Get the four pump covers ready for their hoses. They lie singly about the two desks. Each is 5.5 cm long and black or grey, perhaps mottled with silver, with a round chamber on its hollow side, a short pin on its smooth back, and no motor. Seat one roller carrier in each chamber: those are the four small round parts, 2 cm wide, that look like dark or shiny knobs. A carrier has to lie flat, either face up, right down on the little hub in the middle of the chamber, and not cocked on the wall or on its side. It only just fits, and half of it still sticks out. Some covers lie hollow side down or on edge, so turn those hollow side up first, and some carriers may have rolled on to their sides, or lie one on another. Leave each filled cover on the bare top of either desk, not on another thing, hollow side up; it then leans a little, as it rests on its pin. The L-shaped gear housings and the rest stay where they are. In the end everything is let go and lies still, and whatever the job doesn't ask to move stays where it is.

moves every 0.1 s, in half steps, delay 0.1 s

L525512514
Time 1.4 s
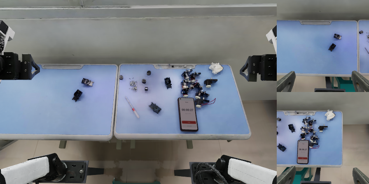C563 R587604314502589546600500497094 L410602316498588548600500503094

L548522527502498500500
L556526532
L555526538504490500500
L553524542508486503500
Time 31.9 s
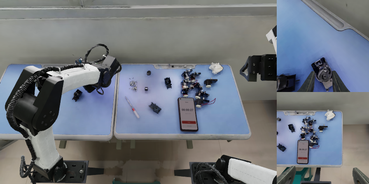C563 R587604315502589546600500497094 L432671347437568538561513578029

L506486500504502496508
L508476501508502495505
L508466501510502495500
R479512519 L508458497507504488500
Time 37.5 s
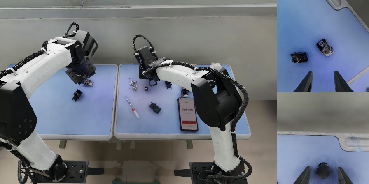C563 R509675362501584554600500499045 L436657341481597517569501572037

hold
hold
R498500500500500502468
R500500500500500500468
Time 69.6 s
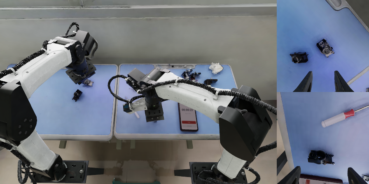C563 R512666304510599500489501599078 L436657341481597517569501572037

R524526502507504464500
R524526498504502470500
R524520496504502476500
R522516500503502480500
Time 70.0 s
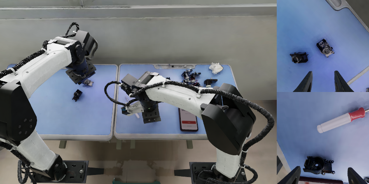C563 R512671304519598502490500599078 L436657341481597517569501572037

R518516499503502482500
R516518499503502484500
R514514501505502486500
R518510499505500488500
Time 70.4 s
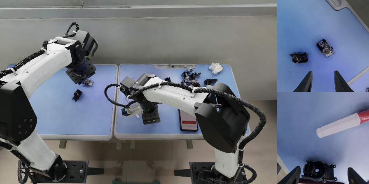C563 R513674304523597501491501600078 L436657341481597517569501572037

R522508496503500488500
R522508496503500488500
R522508498503500488500
R522508496503500488500
R522508496503500488500
R522508496503500488500
R522508498503500488500
R518506497503500490500
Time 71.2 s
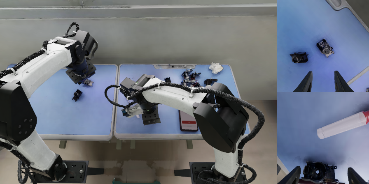C563 R514674303524597501491501600078 L436657341481597517569501572037

R512504499503500492500
R508502497
R504502498
R504502496
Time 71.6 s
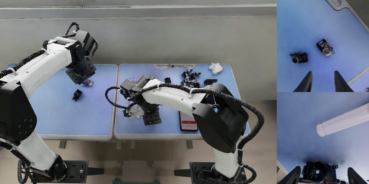C563 R515675303527596503491499600078 L436657341481597517569501572037

R504502496
R502500496
hold
hold
R502498498498500500471
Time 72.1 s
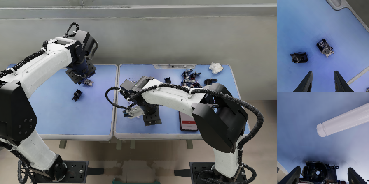C563 R515675303528596503491499600078 L436657341481597517569501572037

R502498498498500500471
R502498498498500500485
R502498498498500500494
R502498498498500500494
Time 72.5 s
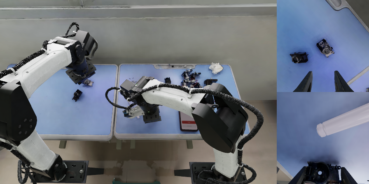C563 R515675303528596503491499600055 L436657341481597517569501572037

R502498498498500500494
R500488498498500500504
R500478498
R494466502499500510500
R485452507500502522500
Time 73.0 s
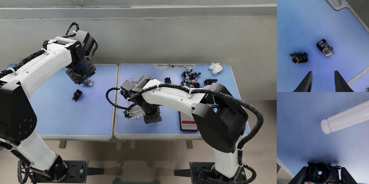C563 R516675302530595502491501600055 L436657341481597517569501572037

R475450516501504540500
R465446520502504554500
R462448525503506564500
R454456529505504571500
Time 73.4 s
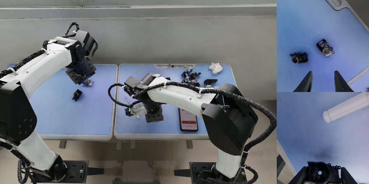C563 R517671302520598499494503600055 L436657341481597517569501572037

R450460531507502573500
R446460532509502575500
R445456536511502577500
R445452538512500579500
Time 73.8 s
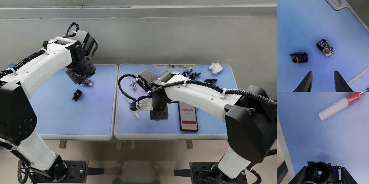C563 R516670303496600495499505600055 L436657341481597517569501572037

R445448540514500581500
R445446542518500581500
R443442546520500582500
R442440548522498582500
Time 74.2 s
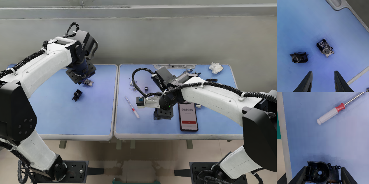C563 R515670303470595494504508600055 L436657341481597517569501572037

R444436552524498582500
R446434552526498582500
R448428552528498582500
R450424553532500582500
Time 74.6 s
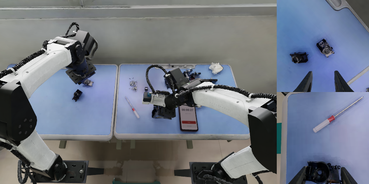C563 R513670306446584496508510599055 L436657341481597517569501572037

R452422555532500582500
R456418555534502583500
R458414555534502581500
R462418551534502581500
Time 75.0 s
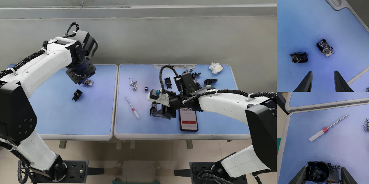C563 R511669309425566502511509599055 L436657341481597517569501572037

R469424544533500573500
R475430536531498566500
R482444527530496552500
R486458521531494540500
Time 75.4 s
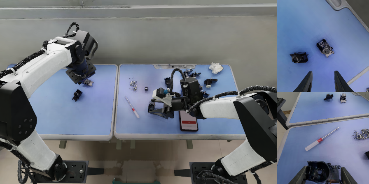C563 R508669311410543509515509599055 L436657341481597517569501572037

R491470517530494530500
R493472516528494524500
R493470514529494522500
R495468514527494520500
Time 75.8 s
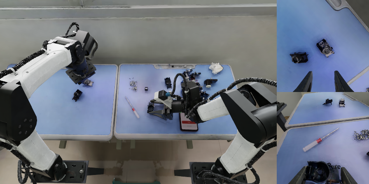C563 R508672311408537510514508599055 L436657341481597517569501572037

R495468512525494518500
R497466508523494518500
R500468504521494516500
R500472500517494513500
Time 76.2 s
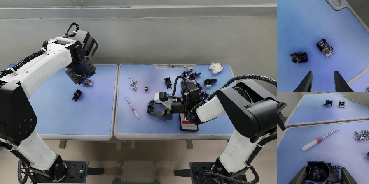C563 R508673311407535511514506599055 L436657341481597517569501572037

R500476498515496513500
R500476500515496511500
R500476502513496511500
R500476504513496511500
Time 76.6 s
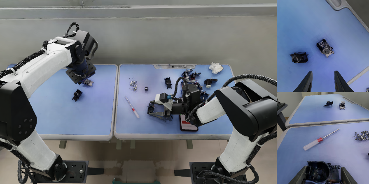C563 R508673311407534511513505599055 L436657341481597517569501572037

R500476504513496511500
R500474504513496511500
R500476504513496509500
R500476506513496509500
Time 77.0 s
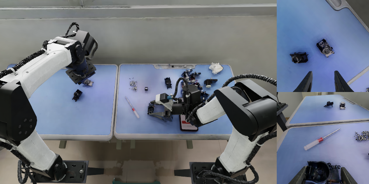C563 R508673310406534511513505599055 L436657341481597517569501572037

R497476508513496509500
R497478508512496507500
R496484506510498505500
R498490504506500502500
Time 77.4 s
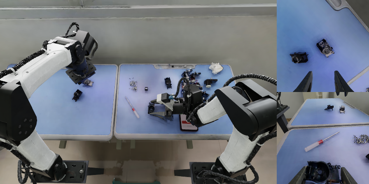C563 R508671311405530511512502599055 L436657341481597517569501572037

R498492504
R498496502
hold
hold
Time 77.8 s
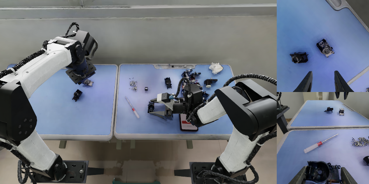C563 R508670311405529511512499599055 L436657341481597517569501572037

hold
R500506498
R500512496496500498500
R500516496
R500518496494500498500
R502518496494500498500
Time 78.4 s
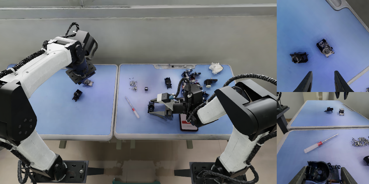C563 R508670311405529511512500599055 L436657341481597517569501572037

R500512498
R500510498
R500508498
R500508498
R500508498
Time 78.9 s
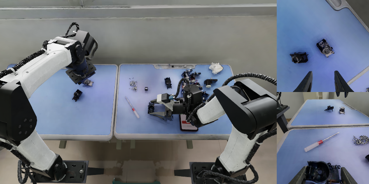C563 R508671311405530511512501599055 L436657341481597517569501572037

R500506500498500498519
R500504500498500498519
R500502500498500500512
hold
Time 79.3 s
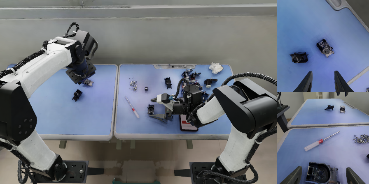C563 R508672311405530511512502599073 L436657341481597517569501572037

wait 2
R504494500502502500500
R508484501
R512474499506504502500
R516462499510506503500
R520456507510502495500
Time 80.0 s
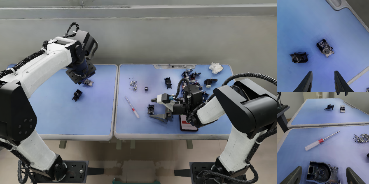C563 R509672310405530511512502599073 L436657341481597517569501572037

R517452521509498487500
R507466545506494470487
R498484562501490460487
R495502570496490448479
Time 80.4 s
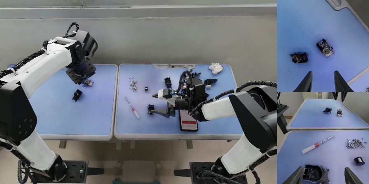C563 R509664316407534511511496599064 L436657341481597517569501572037

R495514564490490441486
R498528552484492441483
R500546534480492444489
R505550514479492452494
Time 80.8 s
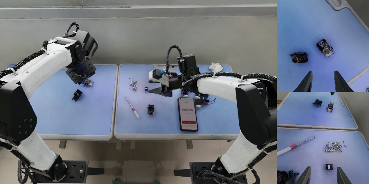C563 R506660333416553510506491599040 L436657341481597517569501572037

R505542508485494463500
R504532506490494471500
R499524508494494477500
R497518510495494482500
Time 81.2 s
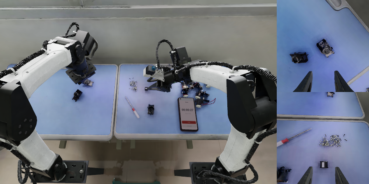C563 R506665337424565504503497600037 L436657341481597517569501572037

R497514508497496486500
R498510504497496488500
R500514494495496490500
R501518490495496490500
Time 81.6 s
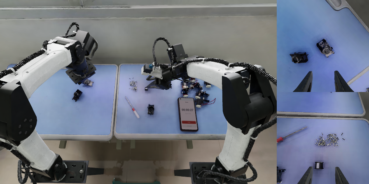C563 R505666339427568503502498600037 L436657341481597517569501572037

R503522484493496489500
R503518486495496492500
R501512490496496494500
R501508492498496494500
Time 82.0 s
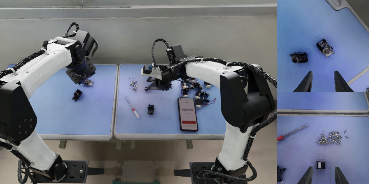C563 R506668338428570501502501600037 L436657341481597517569501572037

R501506492498498494500
R498506494498498494500
R500506494498498494500
R498504494
hold
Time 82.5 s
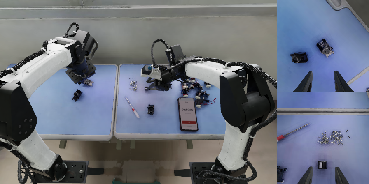C563 R506669338429571500502502600037 L436657341481597517569501572037

hold
hold
hold
hold
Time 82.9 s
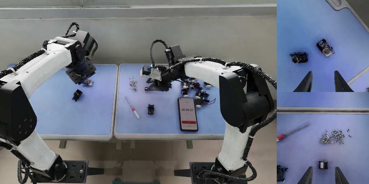C563 R506669337430572499501502600037 L436657341481597517569501572037

hold
R498512500
R496520500
R496526500
R496526498
R496522500
R496520502
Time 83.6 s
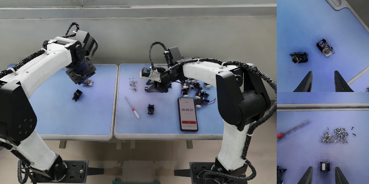C563 R506672336431573498501504600037 L436657341481597517569501572037

R496524500
R496528498
R498526498
R498518500
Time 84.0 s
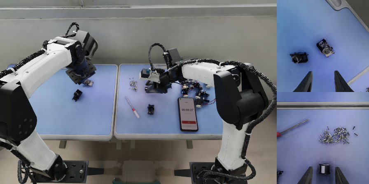C563 R505674336431572498500504600037 L436657341481597517569501572037

R500512500
R500508500
R500510500
R500510500
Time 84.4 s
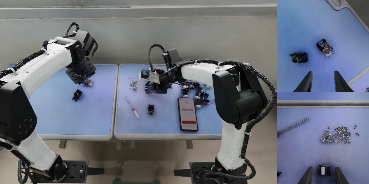C563 R505675336431572498500503600037 L436657341481597517569501572037

R500506500
hold
hold
hold
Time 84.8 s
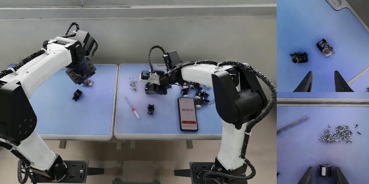C563 R505676336431572499500502600037 L436657341481597517569501572037

hold
hold
hold
R500500498500500500477
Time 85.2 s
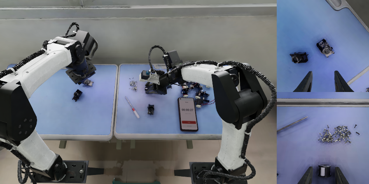C563 R505676337431572499501502600037 L436657341481597517569501572037

R500500498500500500477
R500498498500500500487
R500500498500500500495
R500500498500500500495
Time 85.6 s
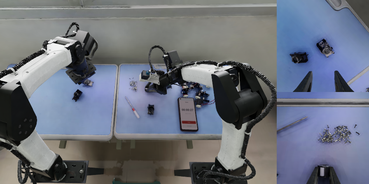C563 R505676337430572499501502600019 L436657341481597517569501572037

R500498498500500500495
R502480498500500498489
R502460498502500494490
R508456497504500478490
R512452499507500464490
R518448499507500454490
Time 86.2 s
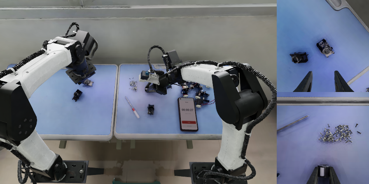C563 R505676336434575499501502600018 L436657341481597517569501572037

R522444500508502450490
R532448496506502446490
R537452493506502444490
R541458489504504442490
